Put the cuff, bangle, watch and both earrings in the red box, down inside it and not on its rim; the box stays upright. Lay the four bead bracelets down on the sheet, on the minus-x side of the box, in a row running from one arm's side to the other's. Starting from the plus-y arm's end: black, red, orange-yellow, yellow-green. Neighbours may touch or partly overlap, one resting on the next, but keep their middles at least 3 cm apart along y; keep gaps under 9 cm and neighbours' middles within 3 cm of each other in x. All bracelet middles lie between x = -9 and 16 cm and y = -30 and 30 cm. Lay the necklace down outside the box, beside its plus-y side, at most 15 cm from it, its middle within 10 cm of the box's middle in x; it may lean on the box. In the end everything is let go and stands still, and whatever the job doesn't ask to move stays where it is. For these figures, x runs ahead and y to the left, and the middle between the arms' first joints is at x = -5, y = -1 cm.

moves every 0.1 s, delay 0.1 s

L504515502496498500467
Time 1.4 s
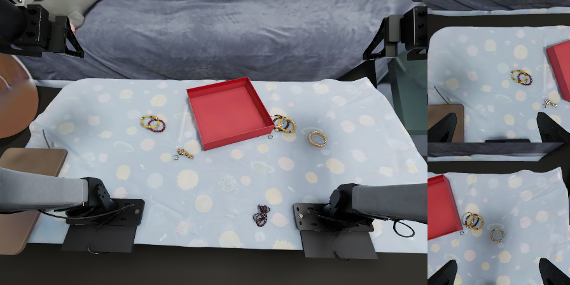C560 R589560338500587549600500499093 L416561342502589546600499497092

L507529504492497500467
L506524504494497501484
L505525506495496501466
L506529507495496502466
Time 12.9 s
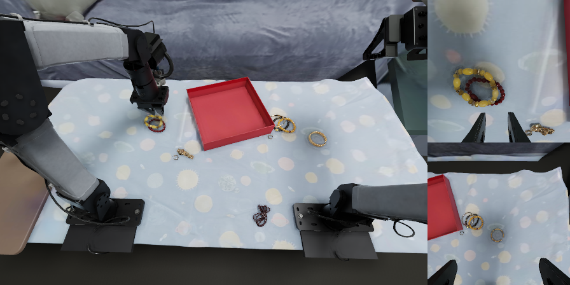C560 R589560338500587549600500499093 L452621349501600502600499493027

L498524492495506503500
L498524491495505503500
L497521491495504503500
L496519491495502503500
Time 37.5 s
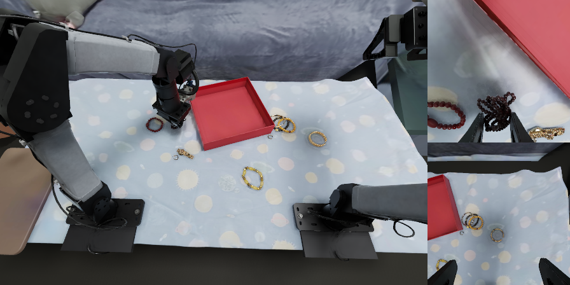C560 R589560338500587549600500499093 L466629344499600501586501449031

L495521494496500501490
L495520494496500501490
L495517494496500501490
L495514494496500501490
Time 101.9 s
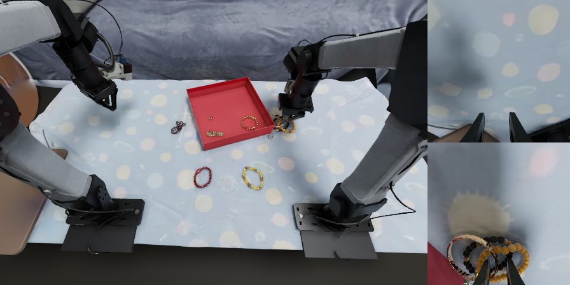C560 R562631350501600499599499488020 L419608346499600498582500442030

hold
hold
R500500500500500500480
R500500500500500500480
hold
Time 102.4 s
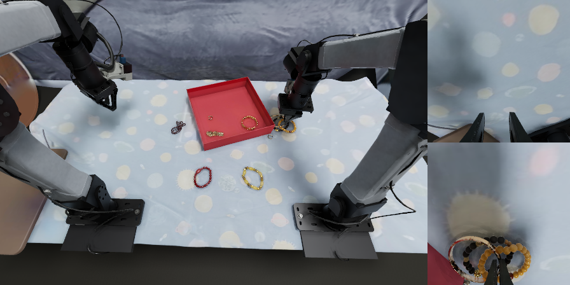C560 R562632350501600499599499488004 L419608346499600498582500442030

hold
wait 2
R499495503
R498491507
R498475507
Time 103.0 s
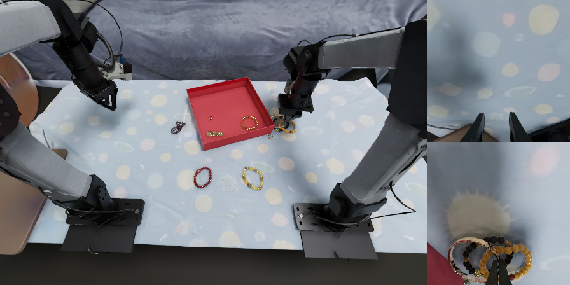C560 R562632349501600499599499488003 L419608346499600498582500442030

R498459508
R498446509504500501498
R498439509507500501498
R498450510509500501498
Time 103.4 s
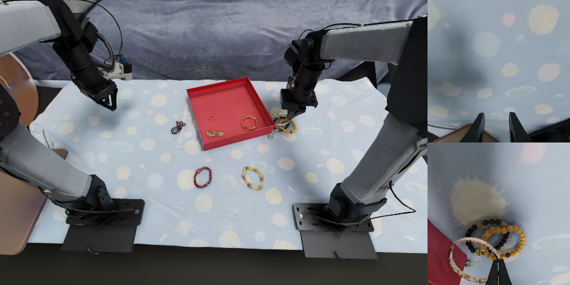C560 R563624347503600491599496488003 L419608346499600498582500442030

R497464512510500502498
R498476509507500501498
R498481506505500501498
R498481507506500501498
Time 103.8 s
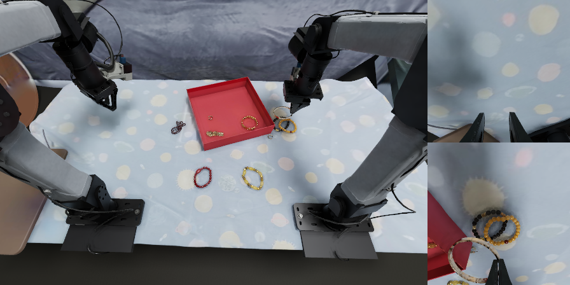C560 R562618348502600494599497488003 L419608346499600498582500442030

R498482508506500501498
R499484507506500501498
R499488504504500501498
R500493502
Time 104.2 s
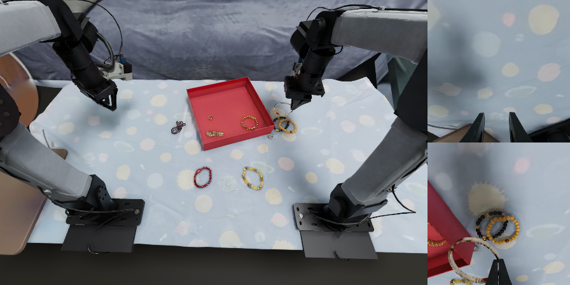C560 R562614350501600498599499488003 L419608346499600498582500442030

hold
hold
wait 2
R487501501
R475501502
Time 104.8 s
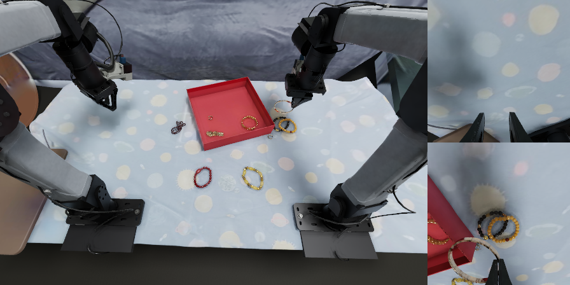C560 R562613350501600499599499488003 L419608346499600498582500442030

R463503504
R457507504
R456513503496502499498
R457516502496502498498
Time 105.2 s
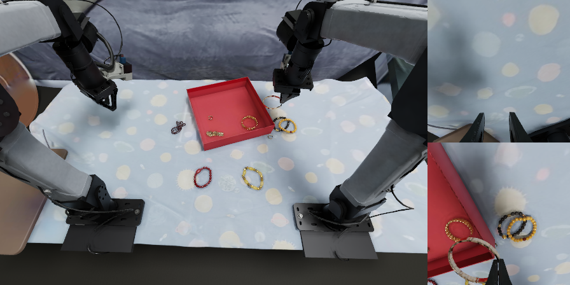C560 R550610352500600503599500490003 L419608346499600498582500442030

R457516503496503498498
R457515504496503498498
R472514503497503498498
R472517502497503498498
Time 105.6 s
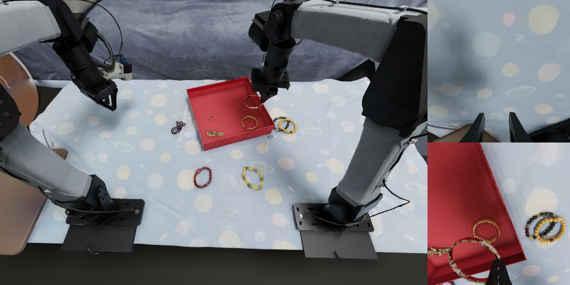C560 R536611354500600502600500490003 L419608346499600498582500442030

R468518502497502498498
R459520503497502498498
R471520500496501498498
R476527500496502498498
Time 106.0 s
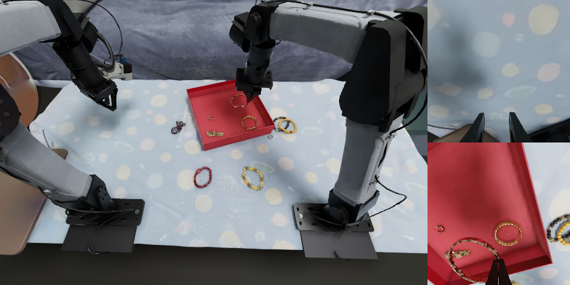C560 R525612356499600503599501489003 L419608346499600498582500442030

R479531501496502497498
R479533501496501497498
R485535498497500497498
R492533499
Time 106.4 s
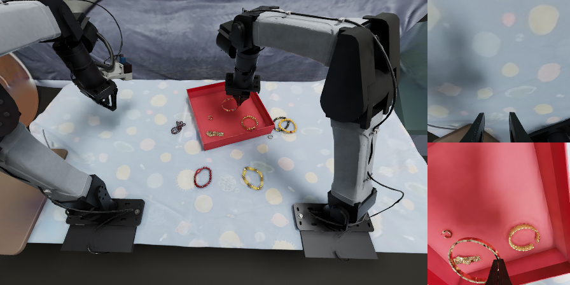C560 R518617356500600501599500488003 L419608346499600498582500442030

R499532498497501498498
R503535493495501496498
R505534491494500495498
R505534491494500495498
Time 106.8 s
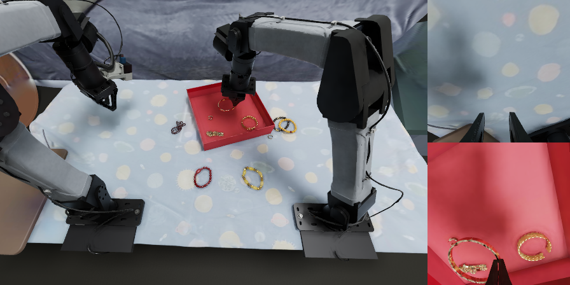C560 R516620358498600504599502488003 L419608346499600498582500442030

R505534491494500496498
R505535491494500496498
R505535491494500495498
R505533491494500495498
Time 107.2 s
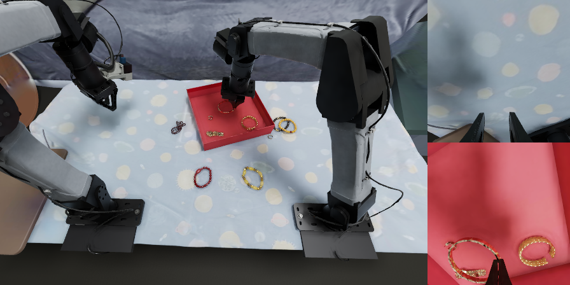C560 R516623358498600504599502488003 L419608346499600498582500442030

R505531491494500495498
R505528490494500496498
R505527491495500496498
R505526490495499496498
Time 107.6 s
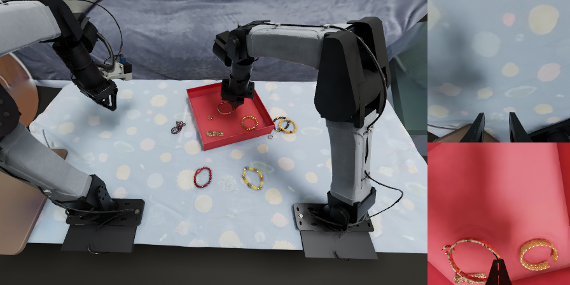C560 R516624358498600504599502487003 L419608346499600498582500442030

R505525490495499496498
R504520492495499496498
R502513495497500498498
R500505498
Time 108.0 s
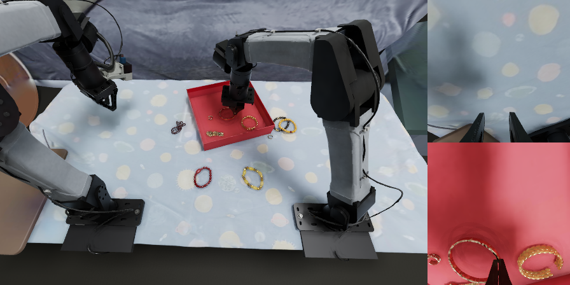C560 R517630356501600499599499487003 L419608346499600498582500442030

hold
hold
hold
hold
R500499500500500500523
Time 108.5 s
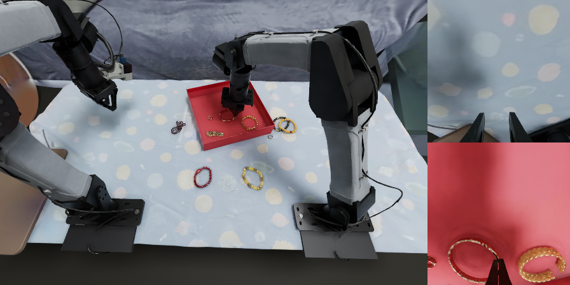C560 R517631356502600499599498488003 L419608346499600498582500442030

R500499500500500500523
R500499500500500500515
hold
hold
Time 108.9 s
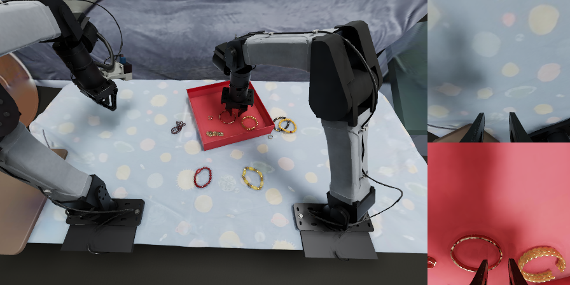C560 R517631356502600499599498488025 L419608346499600498582500442030

hold
R500491500
R500484500
R505468501501502500500
R509454504503503502500
R520455504505504503500
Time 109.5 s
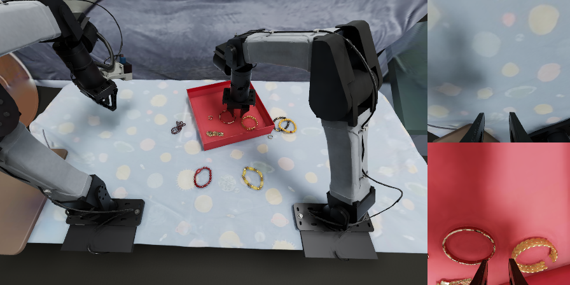C560 R519629353505600494599494488025 L419608346499600498582500442030

R529457504507504504500
R540463501506504504500
R546475497504504502500
R547484494503502501500
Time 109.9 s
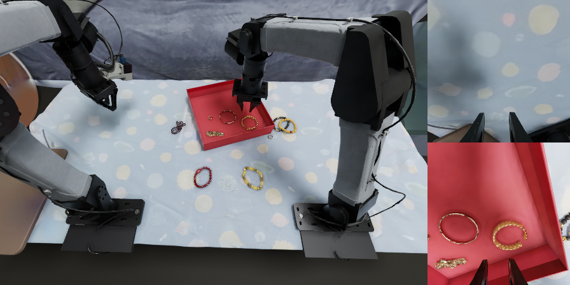C560 R528619352503600496598496482025 L419608346499600498582500442030

R546488495503501501500
R546488495503501502500
R546487495504501502500
R545488495504500501500
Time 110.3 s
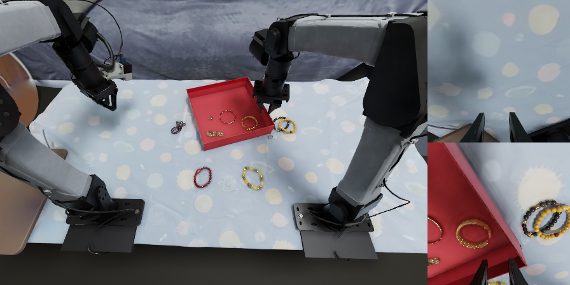C560 R542619349503600495597496478025 L419608346499600498582500442030

R545490494504500501500
R545493494504500501500
R546495493503500501500
R542500494503499501500
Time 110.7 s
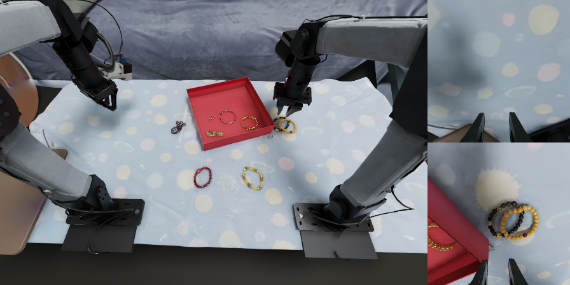C560 R557618346502600495596497474025 L419608346499600498582500442030

R536504495504499501500
R529506495503498500500
R524504495503498500500
R517499498503498500500
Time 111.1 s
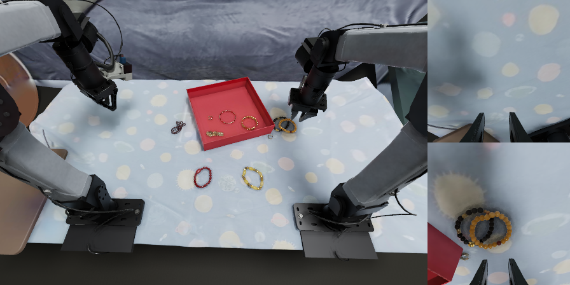C560 R567622344501600496596497472025 L419608346499600498582500442030

R512499500503499500500
R508501502504499500500
R507503501503500500500
R507503500
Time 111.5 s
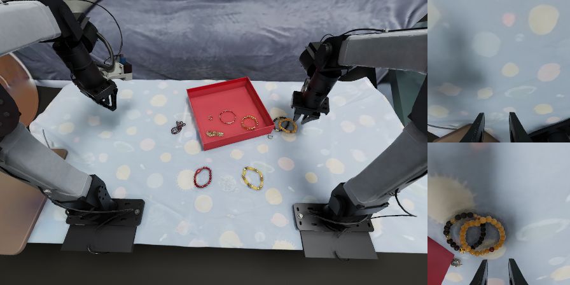C560 R569625343501600496596498472025 L419608346499600498582500442030

R507503500
R507505500
R507506499
R506504500
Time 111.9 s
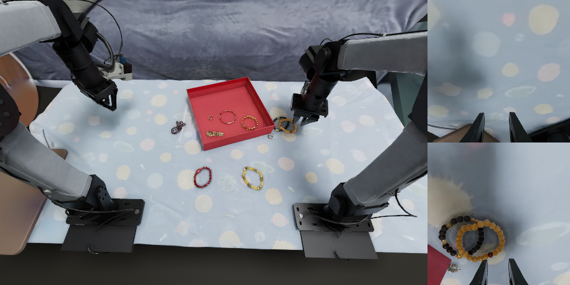C560 R570627343501600497596498472025 L419608346499600498582500442030

R506502499
R506501500
R506501500
R506500500
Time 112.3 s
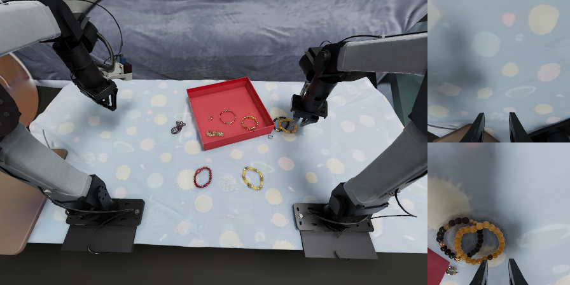C560 R570628343501600498596499472025 L419608346499600498582500442030

R506500500
R505500500
R503500500
hold
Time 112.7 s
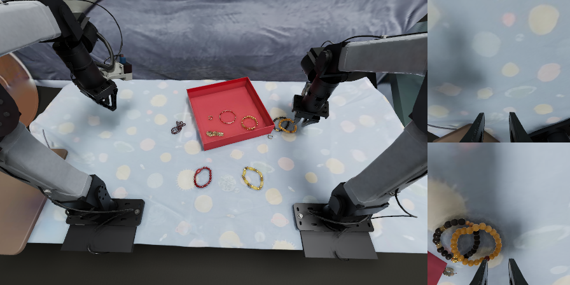C560 R571628343501600498596499472025 L419608346499600498582500442030

hold
hold
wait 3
R501504500
R501508500501501500500
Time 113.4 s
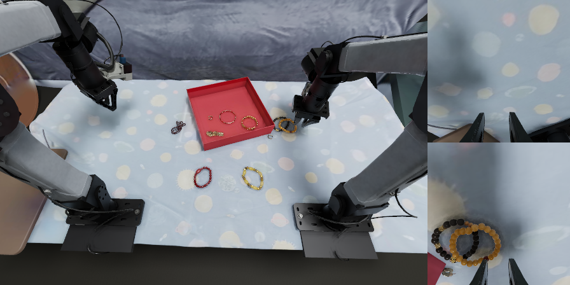C560 R571628343501600498596499472025 L419608346499600498582500442030

R502510498
R501507498
R501507498
R500508499
